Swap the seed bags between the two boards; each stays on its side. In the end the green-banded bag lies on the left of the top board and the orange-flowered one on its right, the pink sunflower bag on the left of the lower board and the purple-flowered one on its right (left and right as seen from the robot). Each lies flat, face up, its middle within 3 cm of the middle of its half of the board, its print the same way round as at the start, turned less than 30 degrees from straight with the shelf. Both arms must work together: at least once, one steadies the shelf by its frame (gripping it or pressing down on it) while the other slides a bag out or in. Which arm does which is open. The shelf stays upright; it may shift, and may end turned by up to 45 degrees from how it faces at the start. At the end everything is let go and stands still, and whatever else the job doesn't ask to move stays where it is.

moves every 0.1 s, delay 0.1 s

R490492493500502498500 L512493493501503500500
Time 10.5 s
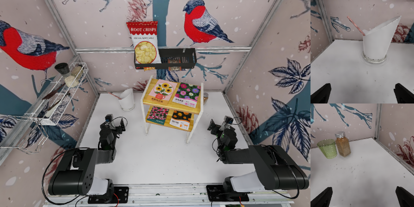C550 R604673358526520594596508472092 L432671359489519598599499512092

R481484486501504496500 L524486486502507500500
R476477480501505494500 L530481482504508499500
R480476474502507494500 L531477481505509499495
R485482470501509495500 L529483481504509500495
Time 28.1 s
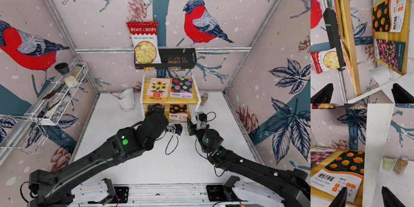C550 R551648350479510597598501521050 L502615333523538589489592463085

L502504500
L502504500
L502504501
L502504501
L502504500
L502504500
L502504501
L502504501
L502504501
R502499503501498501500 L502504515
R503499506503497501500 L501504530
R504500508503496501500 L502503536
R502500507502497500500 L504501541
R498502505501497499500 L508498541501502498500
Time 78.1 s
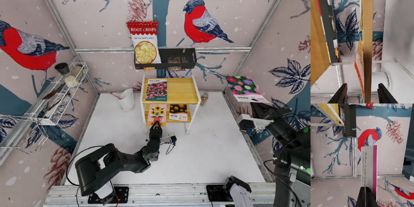C550 R591589329473497596502400498002 L502658344515506599496600494054

R501502501 L495510501481504503514
R501502501 L498512502479506504522
R501502501 L498519501476507506516
R501502501 L498528500477506508517
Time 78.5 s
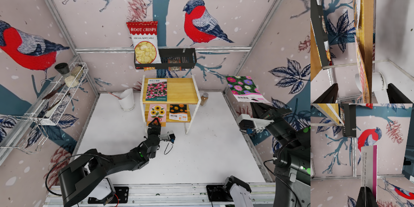C550 R591589329473497596502400498002 L501657345519520596496598481079

R501502501 L498533498479506508509
R501502501 L498540496484504506505
R501502501 L498542496490502504500
R501502501 L499532507494501502500
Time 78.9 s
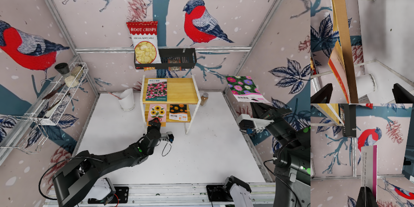C550 R591589329473497596502400498002 L501664346522536591490593466087

R501502501 L497523517497500502500
R501502501 L496514524
R501502501 L498514527497501504500
R501502501 L500514527497502505500
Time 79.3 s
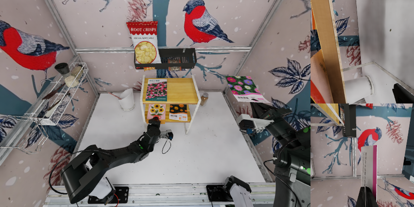C550 R591589329473497596502400498002 L500667353521535591493594466088

R501502501 L501514526497503505500
R501502501 L500496516497503505500
L500477506496503505500
L500472486497502505500
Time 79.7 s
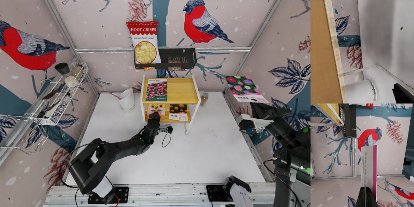C550 R591589329473497596502400498002 L501665360521538590491593463088

L499470470499501503500
L496483472
L496499466498500504500
L491513462496498505500
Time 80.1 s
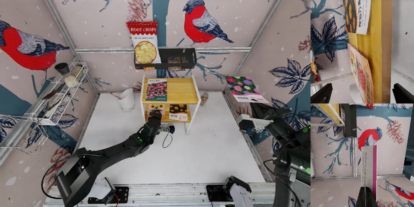C550 R591590329473498596502400498002 L503654353526535590492594466088

L489516458497497505500
L498509456498497504500
L504504460500495502500
L502505472500495503500
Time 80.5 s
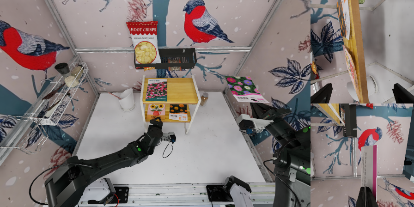C550 R592590329473498596502400498002 L506656337527538588488592464088

L509507482500494503500
L517505489500494503500
L522503493501494502500
L532501494501495501500
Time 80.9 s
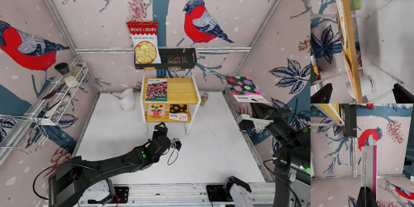C550 R592590329473498596502400498002 L513658333526539588487592463088

L532500497501495501500
L533500499501495501500
L523500500501495502500
L518501500502495502500
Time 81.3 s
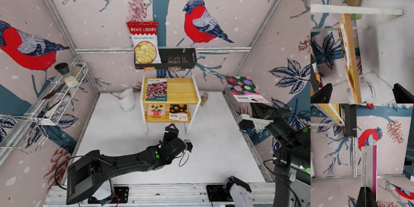C550 R592590329473498596502400498002 L525658332526539588489592462088

L514502500502496503500
L515502499502496503500
L513503499501497503500
L510502499501497503500
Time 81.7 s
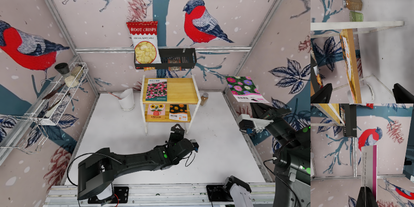C550 R592590329473498596502400498002 L532658332524539589489592463088

L507502500501497503500
L506503500501497503500
L506503499502497503500
L507503499502497503500
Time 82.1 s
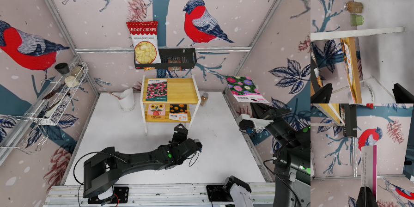C550 R592590329473498596502400498002 L534657332524539589489592462088

L507503499502497503500
L504503500501497503500
L500503500501498503500
L497503500501498503500
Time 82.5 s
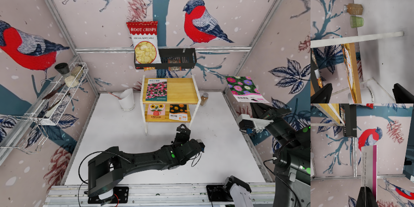C550 R592590329473498596502400498002 L537658332524539589489592462088

L497503499502498503500
L497503499502498503500
L497503500502498503500
L497503499502498503500
L497503499502498503500
L497503500502498503500
L497503499502498503500
L497503499502498503500
L497503499502498503500
L497503499502498503500
L497503499501498503500
L497504500501498503500
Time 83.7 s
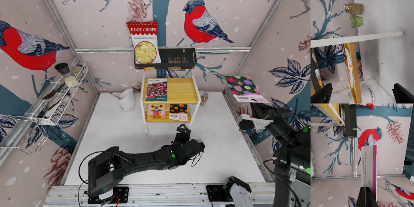C550 R592590329473498596502400498002 L537657332523538589489592463088

L498504500
L498504500
L499504500
L499503500
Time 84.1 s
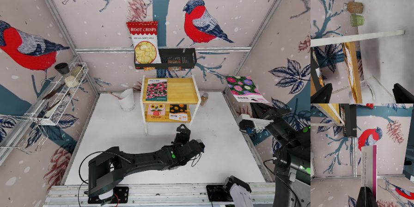C550 R592590329473498596502400498002 L536657332522538590489592463088

L499503500
L499503500
L499503500
L499503500
L500503500
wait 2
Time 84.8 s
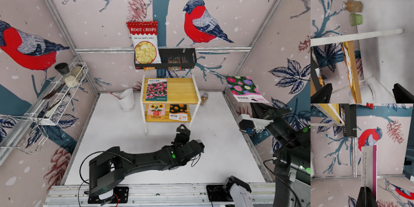C550 R592590329473498596502400498002 L536659332521539590487592463088

hold
L501498500
L501498500
L500499515
L500499530
L501500535
L502499543
